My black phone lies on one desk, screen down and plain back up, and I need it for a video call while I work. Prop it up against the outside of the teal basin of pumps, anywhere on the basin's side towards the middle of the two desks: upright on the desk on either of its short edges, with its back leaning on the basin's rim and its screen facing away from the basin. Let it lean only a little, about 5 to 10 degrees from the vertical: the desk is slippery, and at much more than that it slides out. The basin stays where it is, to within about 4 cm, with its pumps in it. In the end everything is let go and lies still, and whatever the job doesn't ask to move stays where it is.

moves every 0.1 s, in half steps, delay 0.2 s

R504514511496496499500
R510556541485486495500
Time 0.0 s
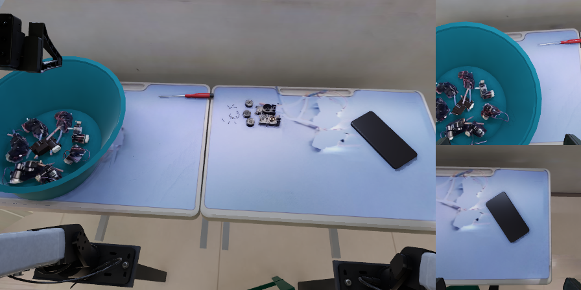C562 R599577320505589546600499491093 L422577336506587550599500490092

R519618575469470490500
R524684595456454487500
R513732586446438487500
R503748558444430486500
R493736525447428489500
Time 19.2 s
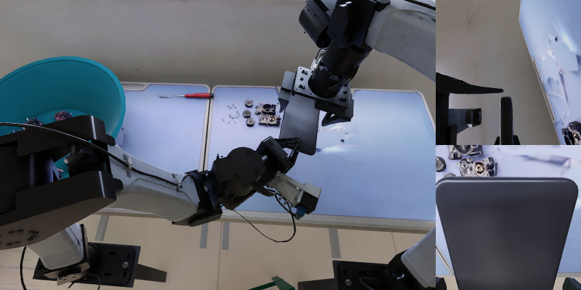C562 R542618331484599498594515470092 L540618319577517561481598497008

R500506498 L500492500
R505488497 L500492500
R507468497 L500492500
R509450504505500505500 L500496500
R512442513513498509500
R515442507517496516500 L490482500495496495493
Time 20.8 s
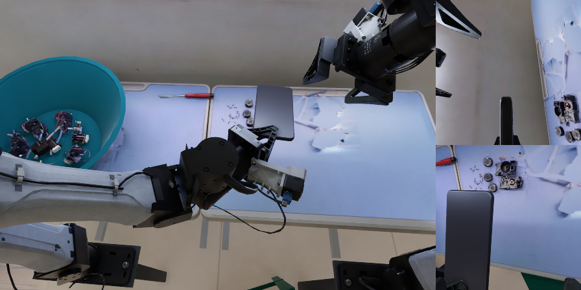C562 R548596331464591521590540482092 L525606320570520569497597475008

R509496496507490514500 L420494512472470478493
R509498498507490514500 L414500511468468479493
R508502500504492511500 L427504510473474482493
R505508497501494506500 L424498511472470476493
R500512498499494504500 L416504510468470477493
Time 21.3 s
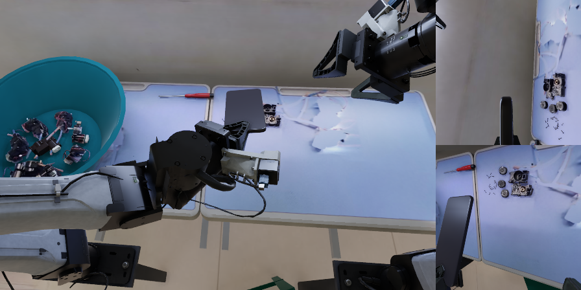C562 R551592331455585528586549489092 L511603321561526574511591459008

R500514498 L402510511462464476493
R502514498 L402504511463462470493
R502516498 L408506510461462470493
R502512500 L410508510461462470493
R502508502 L418508510462462468493
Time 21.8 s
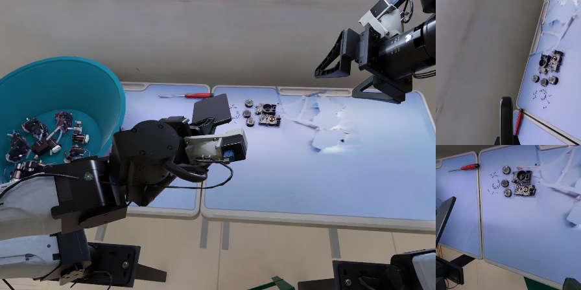C562 R551592330453584528586551491092 L494602323551536578529579445008

R500504502 L427500508464464464493
R500504502 L434494505464466464493
R500504502 L438488506465468462493
L443486507465468460493
L446488505465468462493
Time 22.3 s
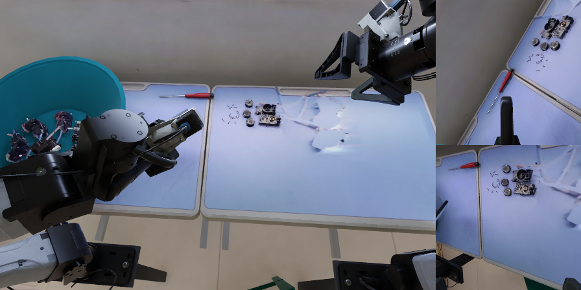C562 R551593330452583527585552492092 L476607325537550578552559438008

L451494502464470464493
L455496501464470464493
L459498500466472465493
L461500500466472467493
L464502499466472467493
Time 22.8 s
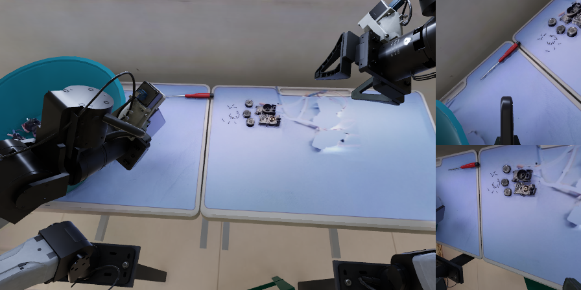C562 R551593330452583527585552492092 L461608326528562573575533443008

L467504500464472466493
L472508498464474466493
L474510499464474468493
L478512498466476469493
L482512498468476469493
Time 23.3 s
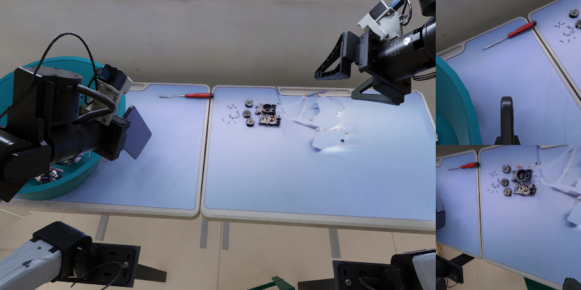C562 R551593330452583527585552492092 L451611327524573563590507457008

L484512499474484476493
L488512498483492482493
L495506497490498488493
L497508495494502491493
L497512495495504495493
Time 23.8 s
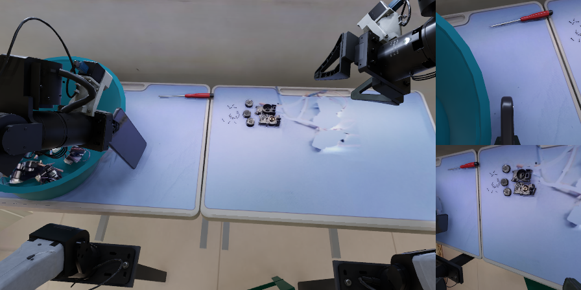C562 R551593330452584527585552492092 L444615328526580555595489471008

L497518495495504497493
L499520494495504497493
L499524494494504499493
L498532491492504498493
L496536491490504498493
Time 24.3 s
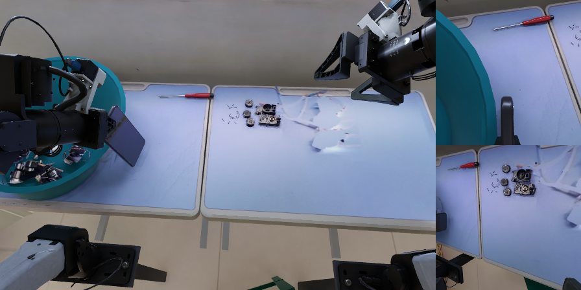C562 R551593330452584527585552492092 L443614329527578556595488471008

L498534487490504498493
L502528488490504498493
L505524487492504498493
L504524489492502498493
L502524488492502498493
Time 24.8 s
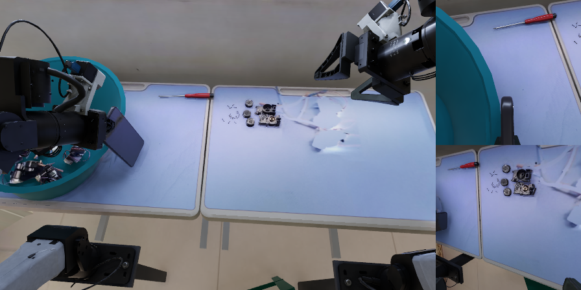C562 R551593330452584527585552492092 L442616329527578556595488471008

L503524486490502498493
L502518488492502498493
L504512493
L501508494
L501506496
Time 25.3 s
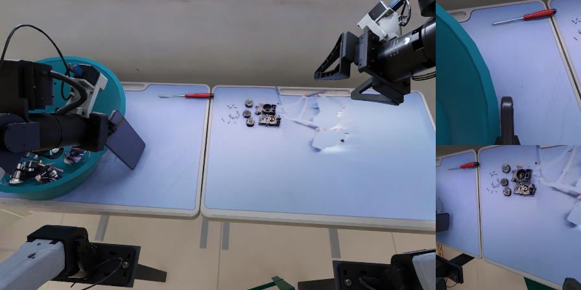C562 R551593330452584527585552492092 L442618329528579554595487470008

L501504496
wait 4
L496504501
L489506502
L491506502
L495502503
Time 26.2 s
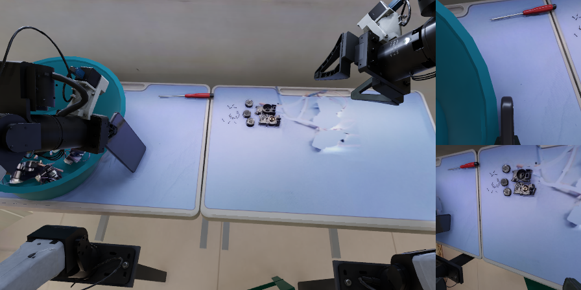C562 R551593330452584527585552492092 L442619328528580553595486471008

hold
L499498504
L499498504
L499498504
L499498504
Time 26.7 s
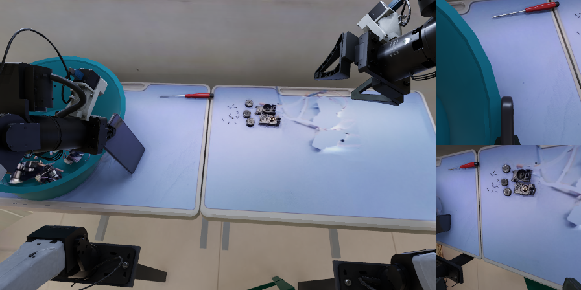C562 R551593330452584527585552492092 L441620328528580552595486471008

hold
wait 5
L500500500500500500525
L500500500500500500525
L500500498500500500517
hold
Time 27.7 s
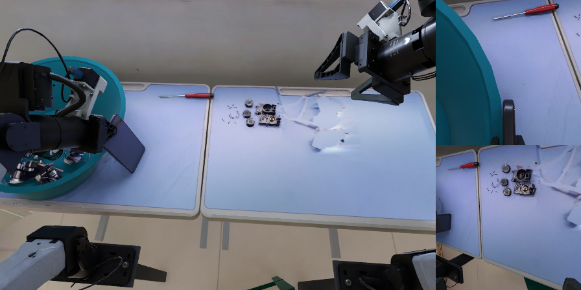C562 R551593330452584527585552492092 L441619328529580553594486470023

hold
hold
L495482493500498500513
L491466486500498500513
L488434479502500500506
L487400483508502500500
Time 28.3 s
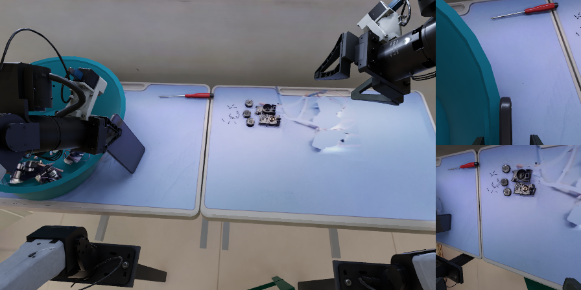C562 R551593330452584527585552492092 L441620327529581551595485471041

L488394487510502500500
L490404488510504500500
L492424488508504500500
L496436491508504500500
L499456496506504499500
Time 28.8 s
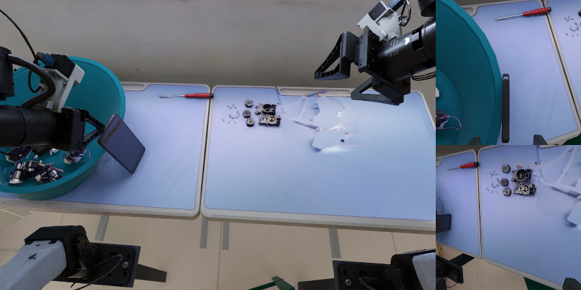C562 R551593330452584527585552492092 L437605322528581551595485473044

L502470500506504501500
L502482500
L502484500
L502484500
L502484500
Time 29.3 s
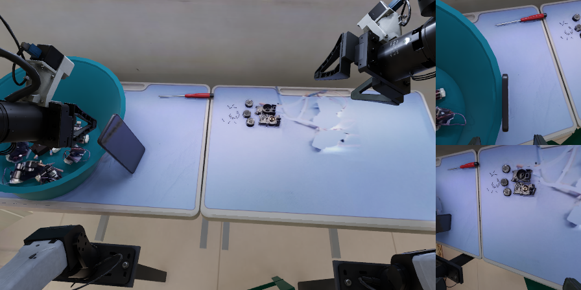C562 R551593330452584527585552492092 L437600321528580552595485471044

L502488500
L502494500
hold
hold
hold
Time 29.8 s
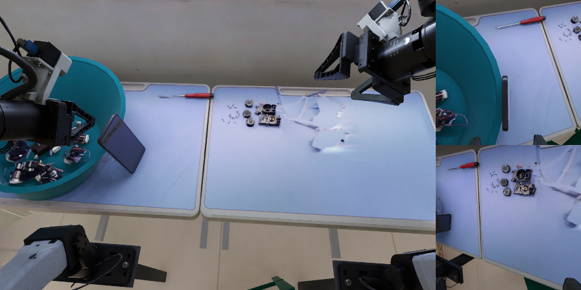C562 R551593330452584527585552492092 L437598321528580553595486471044

hold
hold
hold
hold
hold
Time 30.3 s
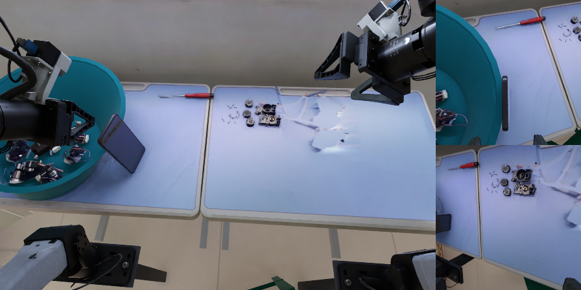C562 R551593330452584527585552492092 L437598321528580553595486471044

hold
hold
hold
hold
hold
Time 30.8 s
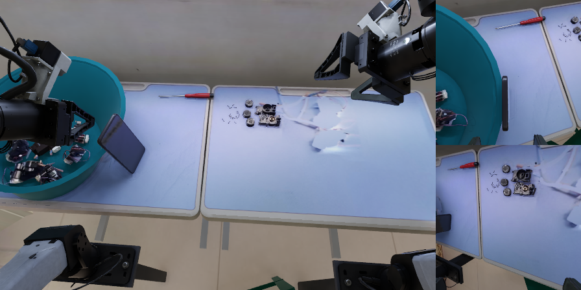C562 R551593330452584527585552492092 L437598321528580553595486471044

hold
hold
hold
hold
hold
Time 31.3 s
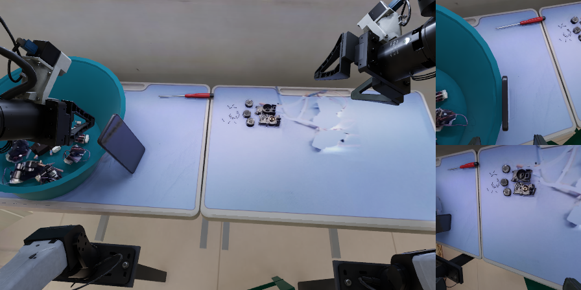C562 R551593330452584527585552492092 L437598321528580553595486471044

done
